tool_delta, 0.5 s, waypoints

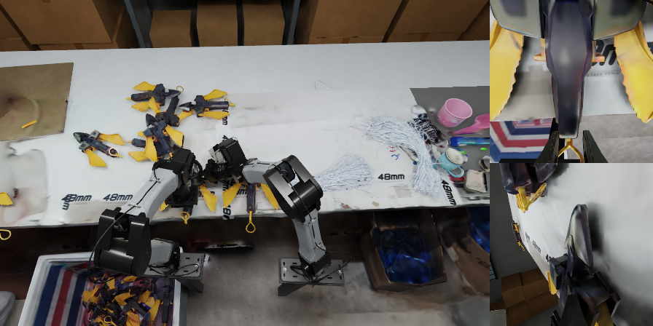R -152 924 465, -84 54 5, 54 84 1, 0. L -187 911 352, 1 100 -1, 100 -1 0, 24. Camera 969, 1 87 49, 100 -1 0

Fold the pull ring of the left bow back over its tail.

R492528507493499505500 L452497496500499503499
